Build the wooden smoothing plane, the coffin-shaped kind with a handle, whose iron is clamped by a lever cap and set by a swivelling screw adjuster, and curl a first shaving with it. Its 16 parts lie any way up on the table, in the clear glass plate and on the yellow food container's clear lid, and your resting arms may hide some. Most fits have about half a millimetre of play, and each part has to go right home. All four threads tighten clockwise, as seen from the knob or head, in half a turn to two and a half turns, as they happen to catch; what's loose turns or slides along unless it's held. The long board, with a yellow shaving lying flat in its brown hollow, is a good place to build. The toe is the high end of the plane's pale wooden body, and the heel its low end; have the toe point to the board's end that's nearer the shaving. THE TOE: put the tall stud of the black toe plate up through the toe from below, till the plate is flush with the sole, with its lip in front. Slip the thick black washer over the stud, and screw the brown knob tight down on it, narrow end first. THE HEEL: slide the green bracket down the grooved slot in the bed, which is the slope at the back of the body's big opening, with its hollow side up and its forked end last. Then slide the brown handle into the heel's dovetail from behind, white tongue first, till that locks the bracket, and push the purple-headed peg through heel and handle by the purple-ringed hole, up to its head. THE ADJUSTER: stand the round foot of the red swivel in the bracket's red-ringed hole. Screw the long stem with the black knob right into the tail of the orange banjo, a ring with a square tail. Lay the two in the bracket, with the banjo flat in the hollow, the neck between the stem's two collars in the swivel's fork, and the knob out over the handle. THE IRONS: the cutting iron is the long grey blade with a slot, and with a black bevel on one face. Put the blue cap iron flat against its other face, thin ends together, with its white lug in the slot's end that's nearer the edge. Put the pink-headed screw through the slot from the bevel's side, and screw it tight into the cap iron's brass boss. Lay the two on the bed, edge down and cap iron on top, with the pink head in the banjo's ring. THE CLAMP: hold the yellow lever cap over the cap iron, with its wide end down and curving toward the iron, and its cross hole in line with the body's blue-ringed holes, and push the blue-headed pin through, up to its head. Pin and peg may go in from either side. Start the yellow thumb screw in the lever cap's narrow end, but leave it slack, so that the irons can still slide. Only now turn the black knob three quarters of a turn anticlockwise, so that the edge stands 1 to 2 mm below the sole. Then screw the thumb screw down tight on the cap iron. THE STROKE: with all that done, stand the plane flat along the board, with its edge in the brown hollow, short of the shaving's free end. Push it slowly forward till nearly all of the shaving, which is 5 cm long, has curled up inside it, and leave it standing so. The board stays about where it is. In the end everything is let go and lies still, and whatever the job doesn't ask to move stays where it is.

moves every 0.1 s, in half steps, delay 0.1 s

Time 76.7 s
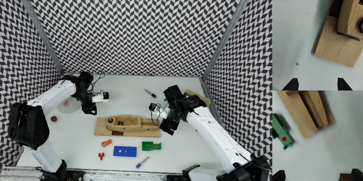C550 R538668337490597524548484586091 L436682365518598504534498406055

L423498521494466506500
L427496519496466504500
L423498517496466506500
L421498514496464506500
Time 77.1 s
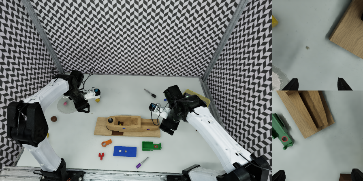C550 R538668337490597524548484586091 L424683369514599505550497413055

L425498513496466506500
L420500510496466504500
L418500508496464504500
L424500505496466504500
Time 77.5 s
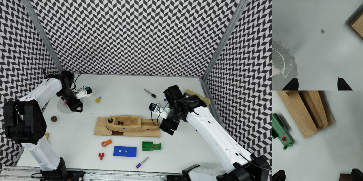C550 R538668337490597524548484586091 L411685370510599505565497424055

L422502501496466506500
L420502500496466506500
L422502499498466506500
L418504498498464506500
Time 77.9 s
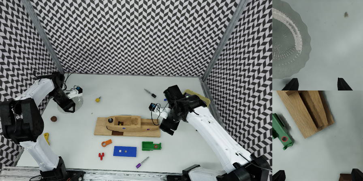C550 R538668337490597524548484586091 L398688369506600503577497437055

L418508496498464506500
L424508493498466504500
L425510487496468504500
L433512487496470504500
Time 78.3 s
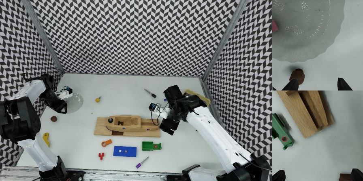C550 R538668337490597524548484586091 L385690367504600502587498452055

L443510486496474504500
L453510488498478504500
L464506490498482502500
L471508489498486502500
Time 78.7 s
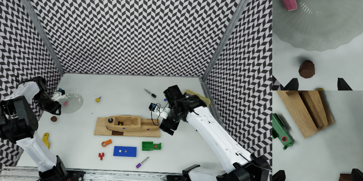C550 R538668337490597524548484586091 L376692366501600502593500462055

L477512489496488500500
L483514489496490500500
L485514489496490500500
L485512487496490500500
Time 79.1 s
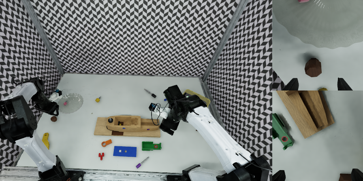C550 R538668337490597524548484586091 L373694365500600501594500466055

L483512487498490500500
L485510489498490500500
L492508490498492500500
L496504494
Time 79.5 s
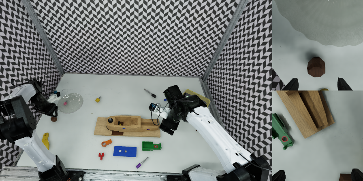C550 R538668337490597524548484586091 L371695364500600501595500469055

L498502494
L500502494
L500500494
L500500494
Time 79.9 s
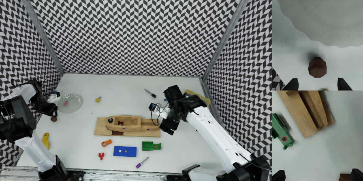C550 R538668337490597524548484586091 L371695364500600501595501470055

L500500494
L500500494
L500500496
hold
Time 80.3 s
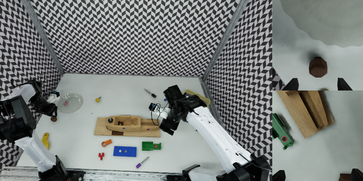C550 R538668337490597524548484586091 L371696363500600501596501471055

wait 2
L502516496
L502530494498498500500
L500532494
L496530502
L494524510
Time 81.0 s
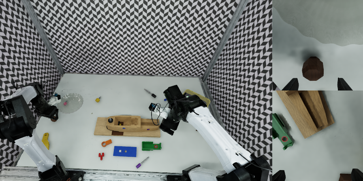C550 R538668337490597524548484586091 L372700361501600497596498472055

L492514510506500504500
L494514510506500502500
L494514510
L494516510
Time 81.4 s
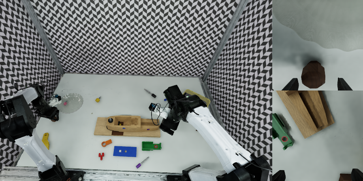C550 R538668337490597524548484586091 L371702361501600498596499472055

L496518508
L498520508
L498518508
L496512510
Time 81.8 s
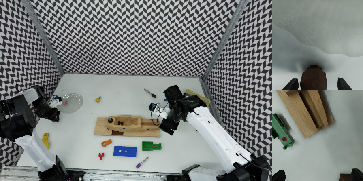C550 R538668337490597524548484586091 L372705361501600497596499472055

L497506512
L496502510
L498500510
L498500508
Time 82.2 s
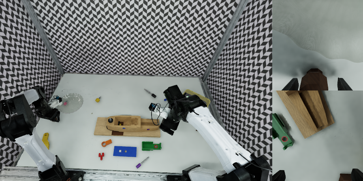C550 R538668337490597524548484586091 L371706361501600498596499472055

L498500508
L498500506
L500500504
hold
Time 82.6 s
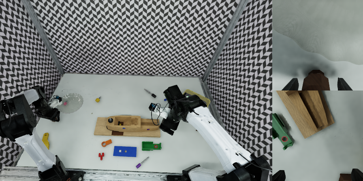C550 R538668337490597524548484586091 L371706362500600499596500472055

hold
L502498502500500500460
L502498502500500500460
L502498500500500500464
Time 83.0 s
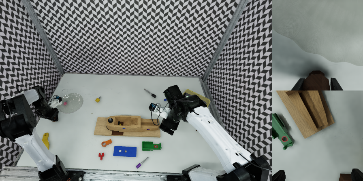C550 R538668337490597524548484586091 L371706362500600499596500472030

L502498502500500500471
L502498502500500500471
L502498502500500500471
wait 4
L498488500
L498480500
L502454504
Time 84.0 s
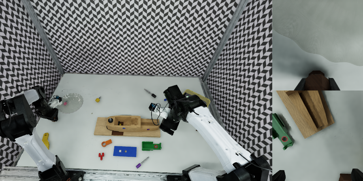C550 R538668337490597524548484586091 L371706362500600499596500473030

L508428508
L529422519502492502490
L553424526504484502490
L573436525502478500490
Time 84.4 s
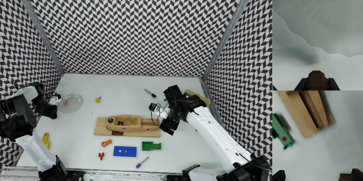C550 R538668337490597524548484586091 L374699365500600499597500475030

L579444523500474500490
L577448519502468500490
L579450519502466500490
L575452515504466500490
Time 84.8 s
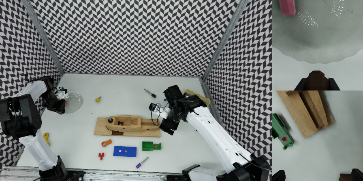C550 R538668337490597524548484586091 L387694369500600498599499485030

L577450513504466502490
L579450511504464502490
L583450510504464500490
L556456506506472502490
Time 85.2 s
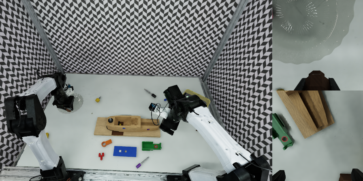C550 R538668337490597524548484586091 L401690371501600497600499499030

L556458502506470502490
L562458497504468500490
L576454499506466500490
L560458499506476500490
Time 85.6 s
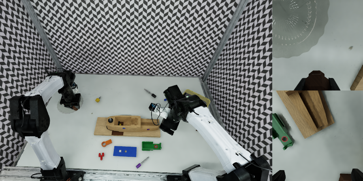C550 R538668337490597524548484586091 L411687371501600497599500512030

L560460493506474500490
L562458489504470500490
L575456487506466502490
L560458491506476502490
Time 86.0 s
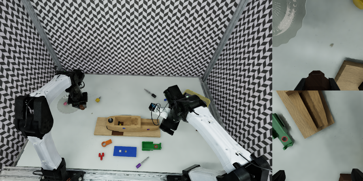C550 R538668337490597524548484586091 L422685370501600497597500523030

L557460485506474502490
L557460481506470500490
L569458475506466500490
L555460482506474500490
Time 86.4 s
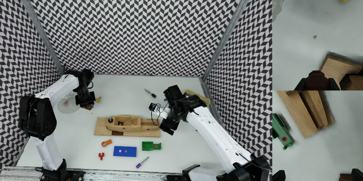C550 R538668337490597524548484586091 L433683367501600497594500534030

L555460478506472500490
L557462473506468500490
L567462465504466500490
L553464472506474500490
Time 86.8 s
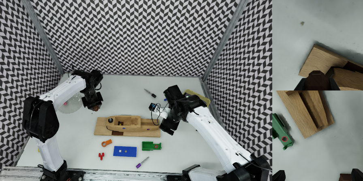C550 R538668337490597524548484586091 L444681363501600497590500544030

L551464470506472500490
L549466466504470500490
L547466466504470500490
L549466466506474500490
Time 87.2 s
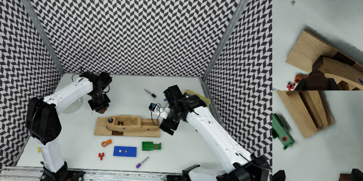C550 R538668337490597524548484586091 L453679358501600497584500554030

L537470470506476500490
L521472479504480500490
L515474481506484500490
L513474483506486500490
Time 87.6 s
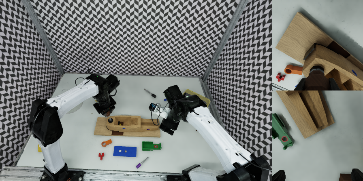C550 R538668337490597524548484586091 L459678354501600497579501562030

L513478483506488500490
L511478483504490500490
L507480488504492500490
L505484488504494500490
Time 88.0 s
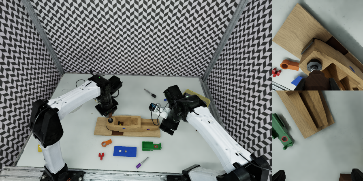C550 R538668337490597524548484586091 L462678352502600498575500566030

L507488488504494500490
L505490486504496500490
L502490490504496500490
L498490492
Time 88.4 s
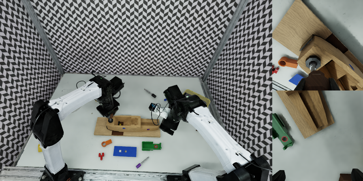C550 R538668337490597524548484586091 L464678351502600498574500567030

L496488494
L496488494
L496488494
L496488494
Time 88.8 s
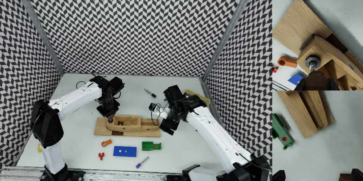C550 R538668337490597524548484586091 L463678351502600498573500568030

L496490496
L498494498
hold
hold
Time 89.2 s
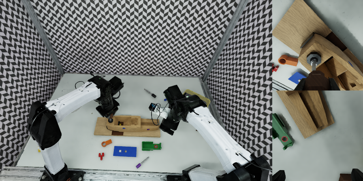C550 R538668337490597524548484586091 L464677350503600499573499568030

hold
hold
hold
hold
hold
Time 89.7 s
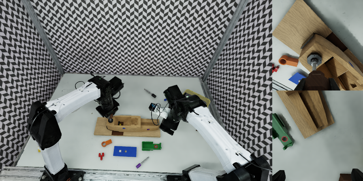C550 R538668337490597524548484586091 L463677350502600500573499568030

hold
L494500500
L490500498498500504490
L490500498
L492498498
L492500498
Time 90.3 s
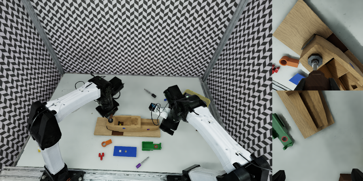C550 R538668337490597524548484586091 L463677350501600500573499568030

L492498498
L494498498
L494498498
L494500498
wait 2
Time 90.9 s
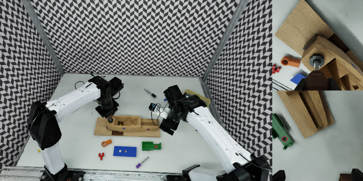C550 R538668337490597524548484586091 L462677350500600499573501568030

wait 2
L500502502
L500506504
L502508502
L502512502
L502514504
L502516504
L502520506
L502524506
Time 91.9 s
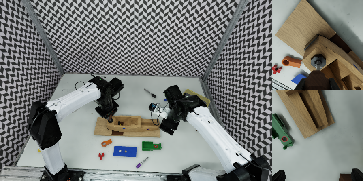C550 R538668337490597524548484586091 L462678349499600498574502568031

L502522506
L504520506
L502522504
L502524506
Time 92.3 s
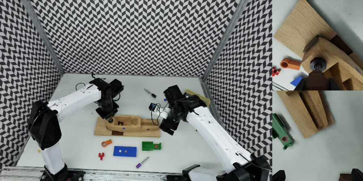C550 R538668337490597524548484586091 L462681349500600498574501568031

L502526506
L502520504
L502518504
L500500500
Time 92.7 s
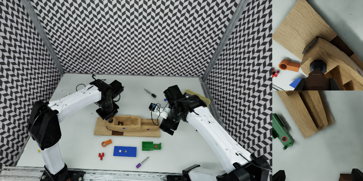C550 R538668337490597524548484586091 L462682349500600499574501568031

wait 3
L500504500
L500506500
L500506500500538500490
L500506500500578500490
L500506500500610500490
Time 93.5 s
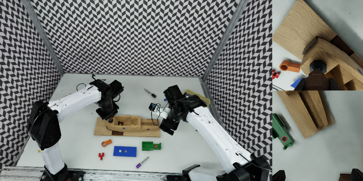C550 R538668337490597524548484586091 L462682350500600499582501558031

L502506500498626500490
L502506498498634500490
L502506498498638498490
L502506498498640498490
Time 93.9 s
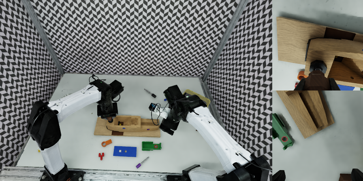C550 R538668337490597524548484586091 L462682350499600499600501500031

L502506498498640498490
L502506498498640498490
L502506498498642498490
L504506498498604498490
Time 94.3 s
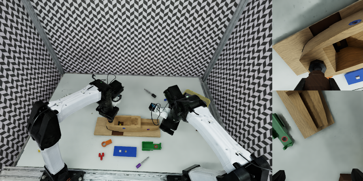C550 R538668337490597524548484586091 L462682351499600499579501438031

L504508498498564498490
L504508496498572498490
L504508496498594498490
L504508496496618498490
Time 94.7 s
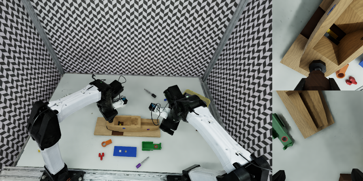C550 R538668337490597524548484586091 L463682351498600500549501413031

L504508496496630500490
L504506494496636500490
L504506494496640500490
L502506494496640500490
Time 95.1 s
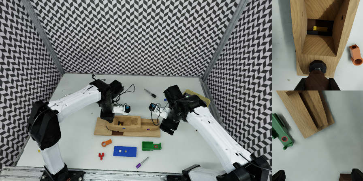C550 R538668337490597524548484586091 L463682351498600501489501401031

L502506492496642500490
L502506492494642500490
L502506490494642500490
L500506490494604500490
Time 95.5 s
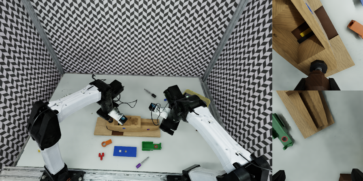C550 R538668337490597524548484586091 L464682351499600502429500429031

L500506490494564500490
L498506490494534500490
L498506490496518500490
L498506490496510500490
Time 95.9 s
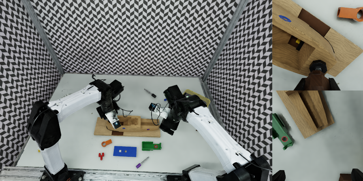C550 R538668337490597524548484586091 L464682351500600502413500450031

L498506490496504500490
L500504492
L500502494
L500502494
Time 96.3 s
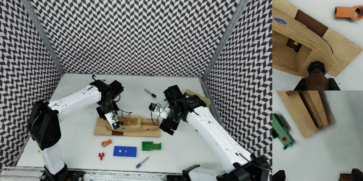C550 R538668337490597524548484586091 L463683350499600501412499452031

L500500494
L500500494
L500498494
L500498496
L500498496
L500498496
L500498496
L500498496
L500498496
L500498496
L500498496
hold
L500498498498500500514
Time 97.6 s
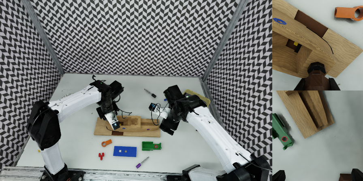C550 R538668337490597524548484586091 L463683350499600500412499452031

L500498498498500500512
L500498500500500500511
L506500510
L506500510
